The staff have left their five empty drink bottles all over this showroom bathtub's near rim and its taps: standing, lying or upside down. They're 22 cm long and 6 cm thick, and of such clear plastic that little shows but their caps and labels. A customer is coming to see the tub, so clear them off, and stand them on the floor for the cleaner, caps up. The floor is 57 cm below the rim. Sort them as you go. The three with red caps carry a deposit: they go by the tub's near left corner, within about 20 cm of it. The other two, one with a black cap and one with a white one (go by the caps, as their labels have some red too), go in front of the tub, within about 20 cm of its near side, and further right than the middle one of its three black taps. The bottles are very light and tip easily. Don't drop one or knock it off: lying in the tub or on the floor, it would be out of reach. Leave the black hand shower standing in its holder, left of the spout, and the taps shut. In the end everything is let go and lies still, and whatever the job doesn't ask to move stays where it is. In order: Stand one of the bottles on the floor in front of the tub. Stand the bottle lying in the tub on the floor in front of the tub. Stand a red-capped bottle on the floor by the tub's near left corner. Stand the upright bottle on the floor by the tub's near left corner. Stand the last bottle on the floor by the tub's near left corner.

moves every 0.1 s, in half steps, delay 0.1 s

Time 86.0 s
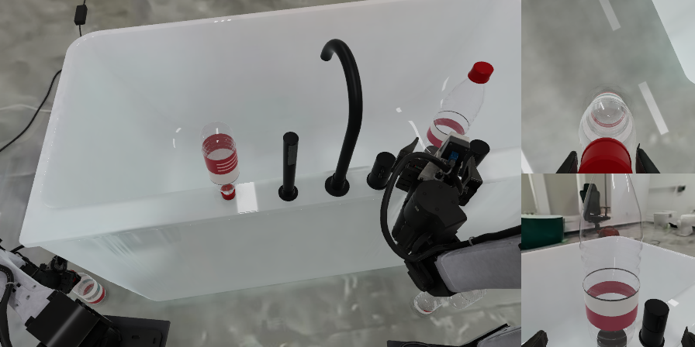C557 R580639350549499587587502451091 L349772339509591541595504471039

R501510503 L542520492501502488490
L538516494502502489490
L527508499503502492490
L521504502502502494490
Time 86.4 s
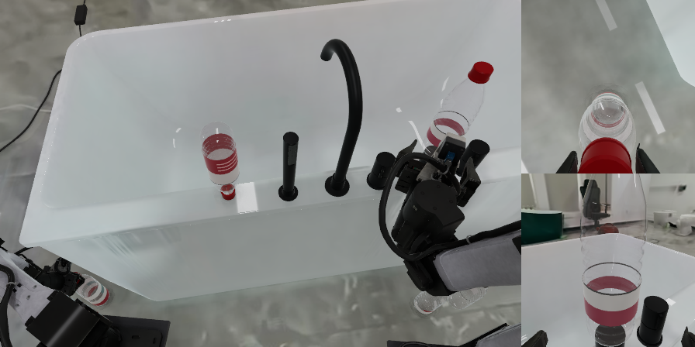C557 R581641351549500587587499451091 L352774338511591540595502470039

L517504500
L514504497
L511504495
L509504494
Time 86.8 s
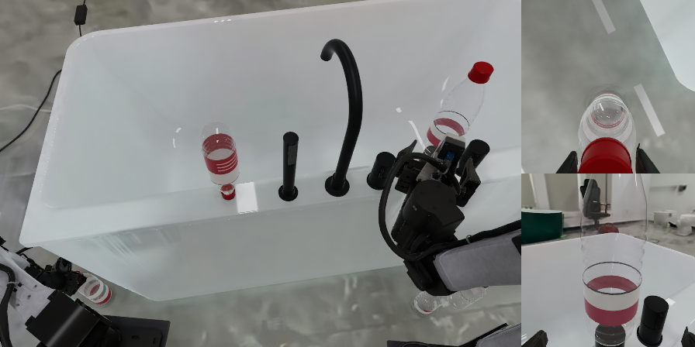C557 R580641351549500587587499451091 L353774339512590541595501469039

L509504494
L508504496
L508504496
L506504495
L506504495
L505504496
L505504496
L505504496
L503502495
L503502495
L502502497
L502502497
L502502497
L502502497
L502502497
L502502497
hold
R507498514
R516496530
R520490545
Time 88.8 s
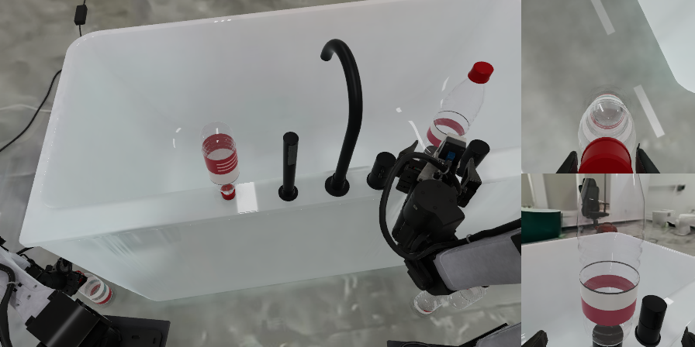C557 R582642351550501587587498450091 L353774339513590542595501469039

R517482557503494502500
R515482563503492502500
R514484565503492502500
R510488560503492502500
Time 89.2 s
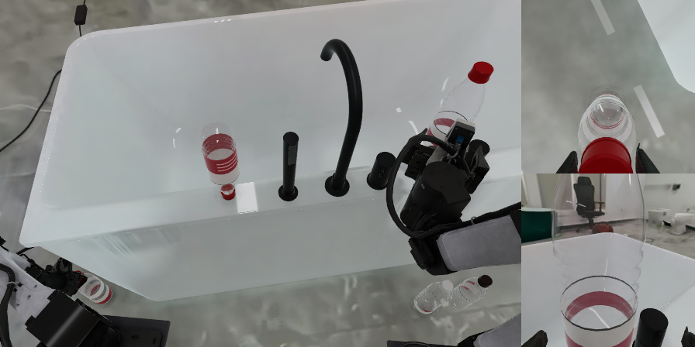C557 R588641360552501586586498448091 L353774339513590542595501469039

R509488554503492502500
R504490544503492502500
R501490537503492502500
R498490528503494502500
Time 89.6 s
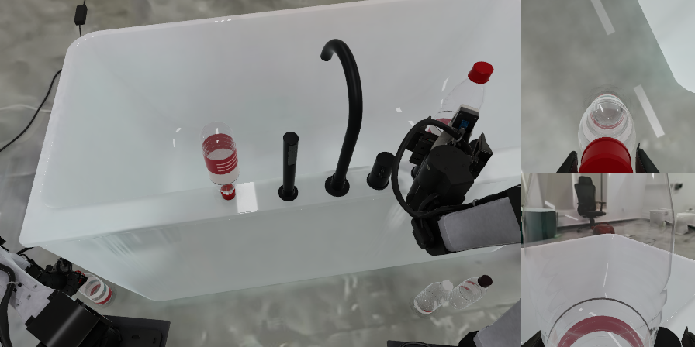C557 R591641365551501586586498449091 L353774339513590542595501469039

R497492522503494502500
R494490515503496502500
R494490513
R494488513503496502493
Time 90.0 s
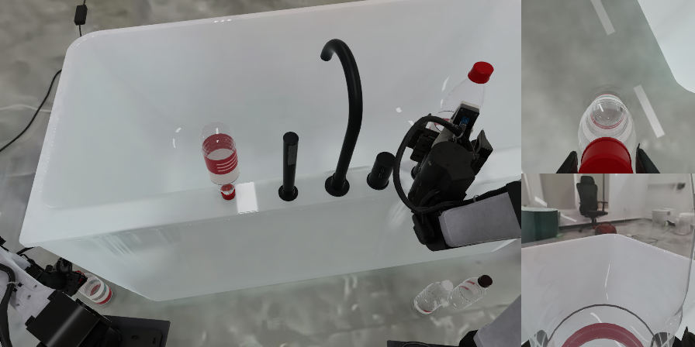C557 R591641367550502587587498450091 L353774339513590542595501469039

R494490513503496502493
R494488513504496501486
R494490508503498502486
R497496505502498501486
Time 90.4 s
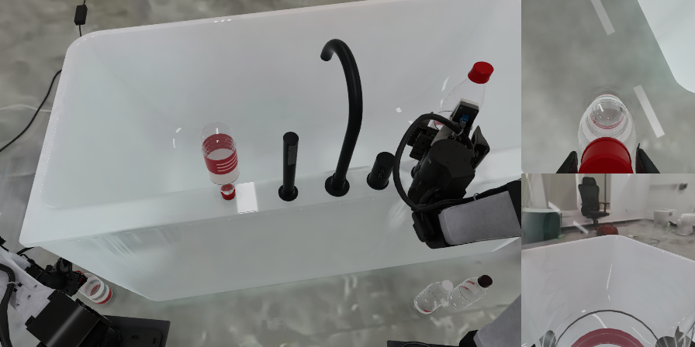C557 R591640368549501587587499451073 L353774339513590542595501469039

R499498502502500501486
R499498502502500501486
R500498500502500501486
R500498500500500500486
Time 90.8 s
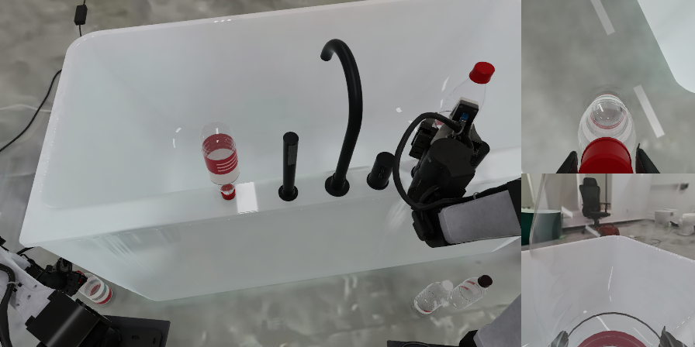C557 R591640369549501587587500451061 L353774339513590542595501469039

R500500500500500500486
R500498500500500500493
R500498500500500500493
R500492500500500500493
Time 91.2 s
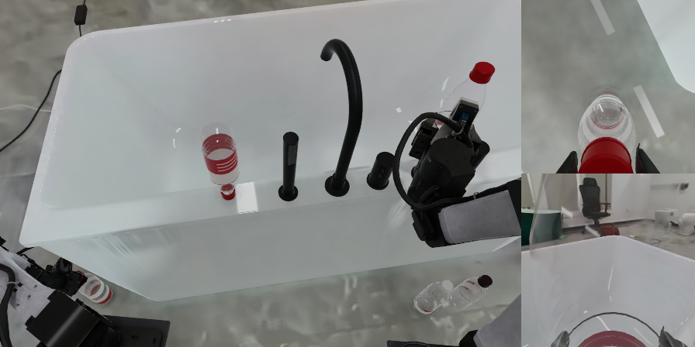C557 R591640369549501587587500451060 L353774339513590542595501469039

R500486500
R500464500
R501444496
R501428496507500500490
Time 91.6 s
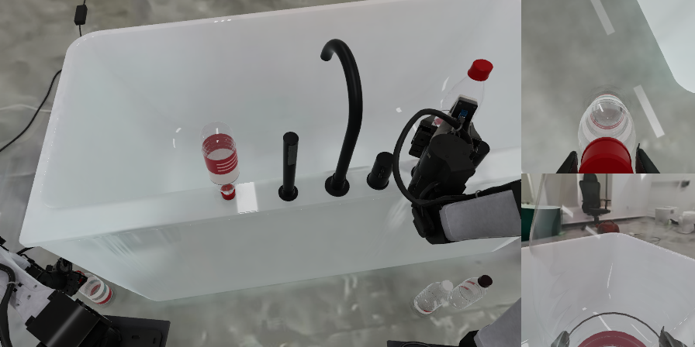C557 R591639369549504587587498451060 L353774339513590542595501469039

R501418496512500501490
R501440496509500501490
R501462496507500500490
R501478496
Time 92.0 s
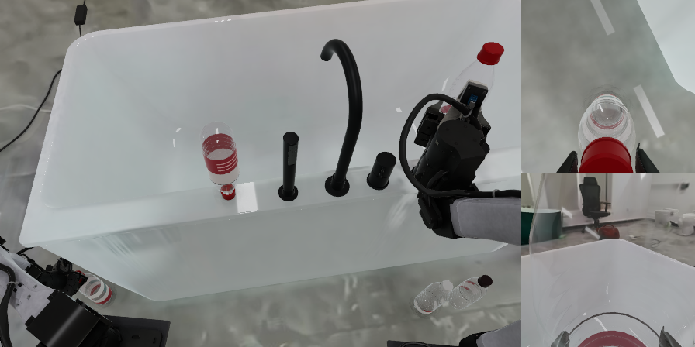C557 R591631369549502587587499451060 L353774339513590542595501469039

R501484496
R501484496
R501484496
R501484496
R499488497
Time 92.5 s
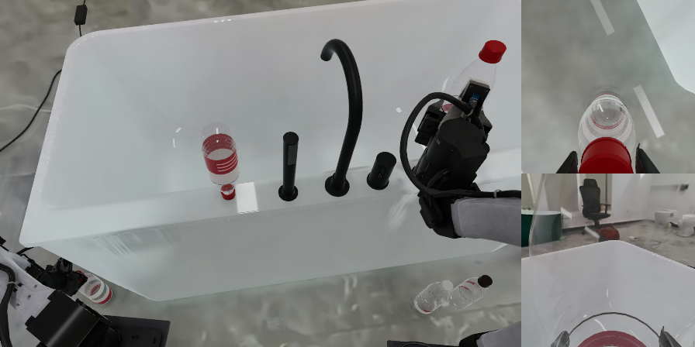C557 R591629369549501587587500451060 L353774339513590542595501469038

R501494498
hold
hold
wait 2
R495498494497498498490 L497502498500500500536
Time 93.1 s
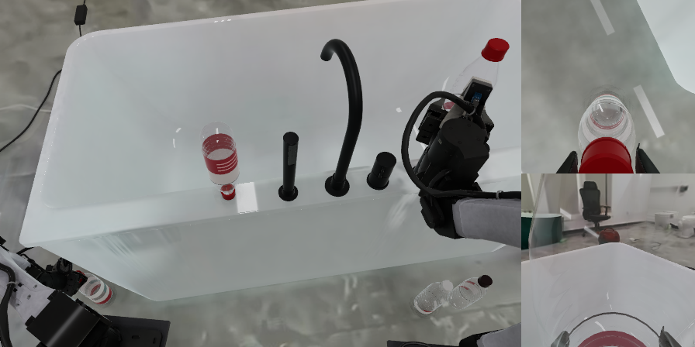C557 R591629369549500587587500451060 L353774339513590542595501469038

R486494488496498495490 L497502498500500500536
R476492479494494491490 L493498503501500503520
R469498471491492489490 L469480520507498507500
R458506459487490484490 L460474526509498508500
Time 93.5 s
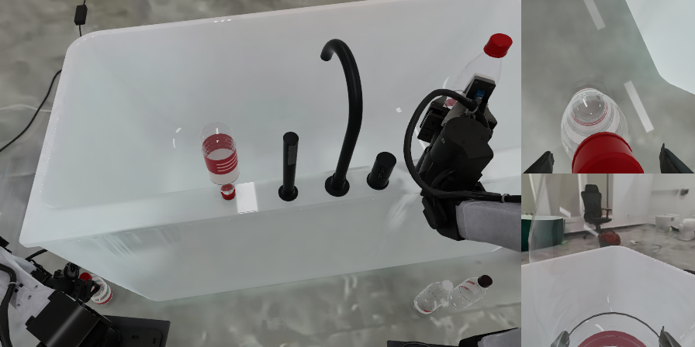C557 R589624367547498588588499453060 L359778335517591538595495469073

R453518449482490480490 L460476526509500508500
R447528440477488477490 L462458520507500507500
R445530436476488474490 L462440517507500507500
R449532436478490475490 L464416507507498504500
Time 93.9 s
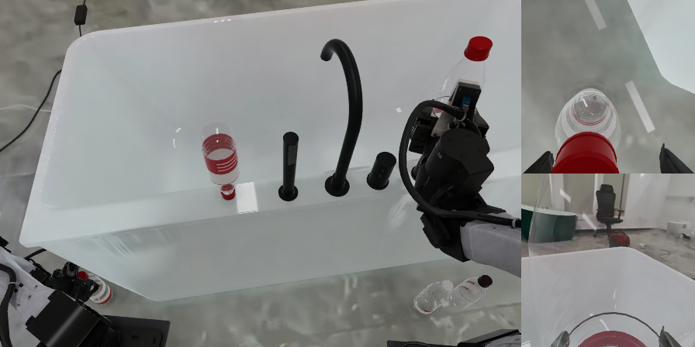C557 R580622360539499592592490461060 L358776336516591538595496469073

R456536441478492475490 L472404498505498503500
R466538450480496477490 L480414491
R471540454483498479490 L485416480504492493500
R471542454483498479490 L491416470503484485500
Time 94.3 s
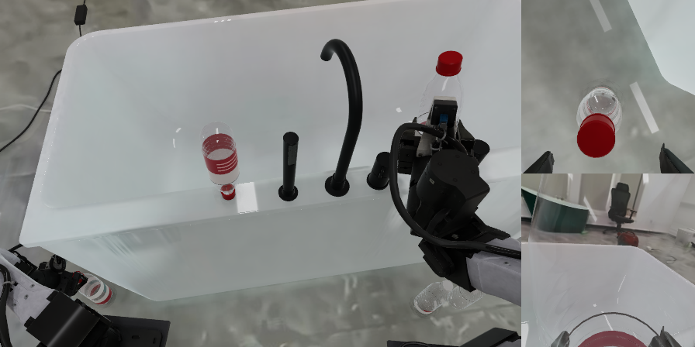C557 R571622351531502595593478470060 L354762336514591539596497471073

R469546453481496478490 L495412465503480481500
R483540464484500482490 L489432480506482487500
R483540464485500483490 L491430484507480486500
R478546461485498480490 L503424478506478480500
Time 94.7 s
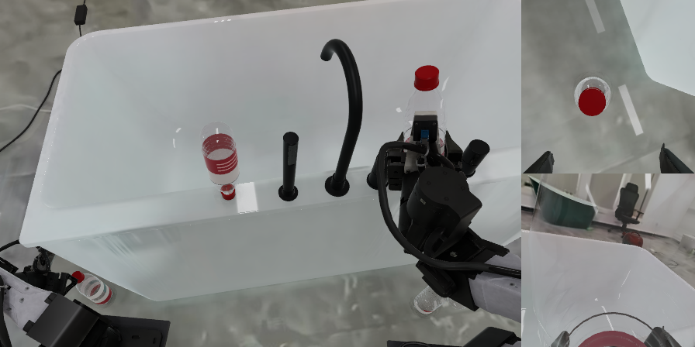C557 R566624346527504596592471475060 L354753331518590540597490479073

R471548454483494479490 L506412470504474476500
R473548458482494476490 L497406472505472479500
R476546460484496477490 L496404473506474480500
R477546463484496477490 L504406473507474478500
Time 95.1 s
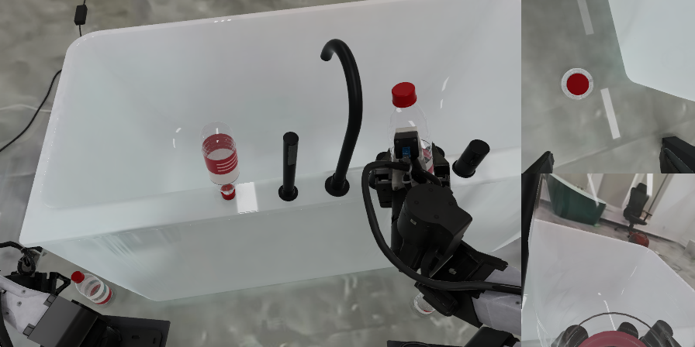C557 R560627341521507597591464482059 L356741325525588541597477491073

R489544471487498479490 L502430482506480485500
R489542473489498480490 L504430483506480485500
R485544473487498479490 L511424481505480482500
R479546471486496478490 L511410473506478480500
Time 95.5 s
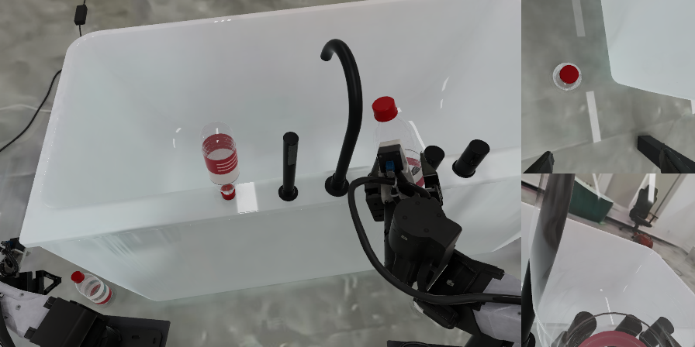C557 R555629336517509598589456489059 L359728320531584544594465502073

R490542476489498480490 L498428482505482489500
R490540479489498480490 L503428485505482489500
R486544478489496478490 L517424485504482483500
R480548477487494477490 L525412481503478481500
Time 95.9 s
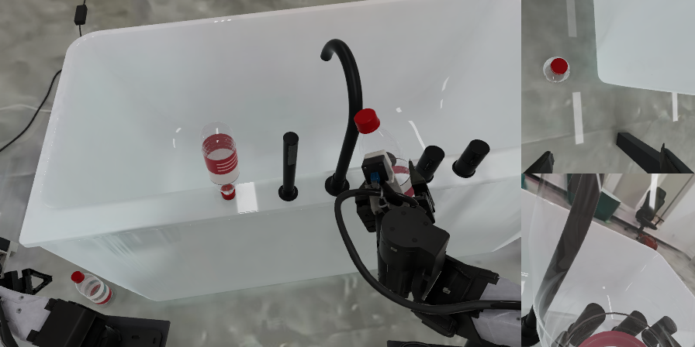C557 R551631334513512598587450495059 L361717317534582546590457510073

R489544480487496479490 L508432488505482489500
R488546482487496477490 L513432492505482489500
R484544482489496478490 L530430491503480485500
R476546481487494477490 L538416490502476482500
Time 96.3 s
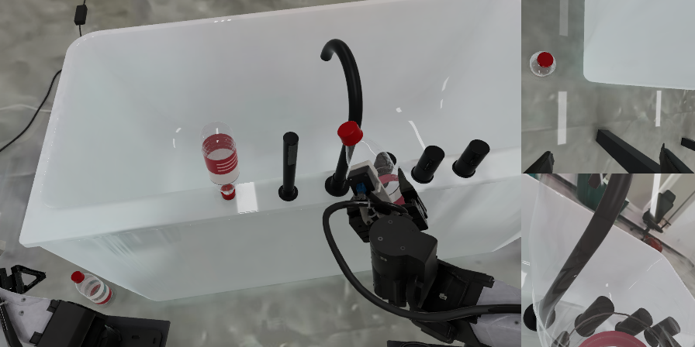C557 R548634332510515598584445500059 L363707315536580548586452516073

R486538485489496480490 L521436495503480488500
R485532487492496483490 L527440499502480487500
R479528488492496483490 L545440501501480481500
R473534486490494479490 L559428502499480477500
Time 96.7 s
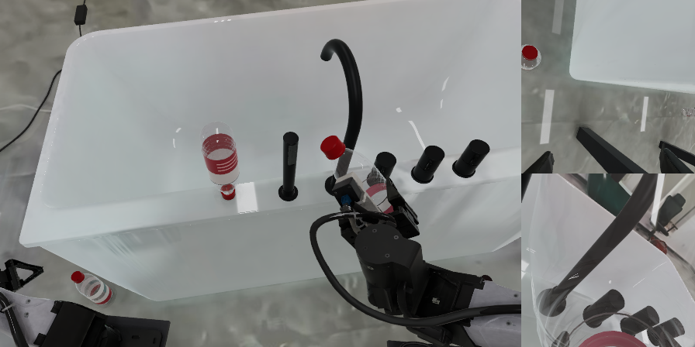C557 R544639329506520598578438508059 L370696313538577550579444525073

R481524489494496484490 L537444506500484486500
R480516491495496487490 L541452511497486486500
R475518490494496484490 L559454513495488482500
R469524489492494483490 L578446517493490478500
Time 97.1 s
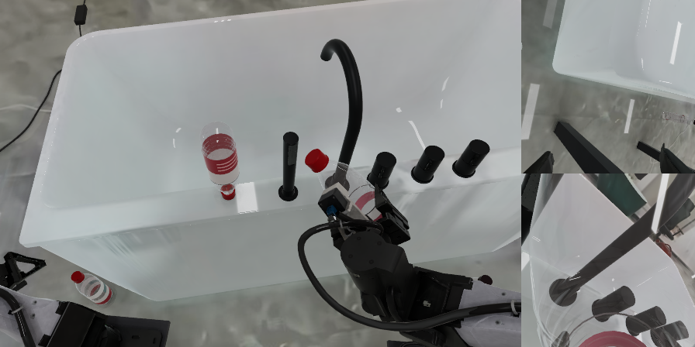C557 R541642328503524597573433514059 L376689313540576551574440531073

R477518491495496487490 L553458514496490485500
R478518493496496488490 L555462515494492484500
R474520492495496487490 L566464516492494480500
R466528489492494483490 L584460518490496479500
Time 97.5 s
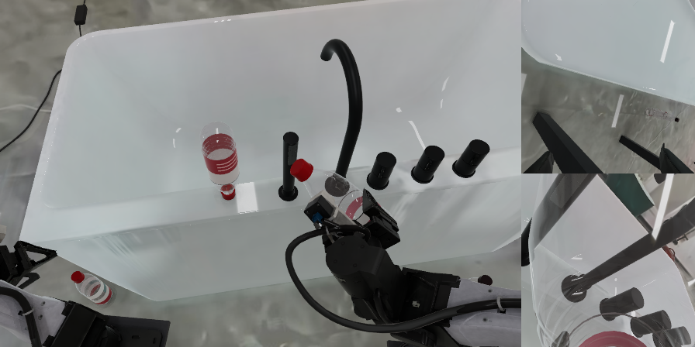C557 R536645326500528596567429520059 L387681315546575547567436537073

R475520490495496487490 L559468516494494484500
R477520491495496489490 L560470514492494483500
R472522491493496488490 L571470517492494480500
R465528491491492484490 L587464518490496479500
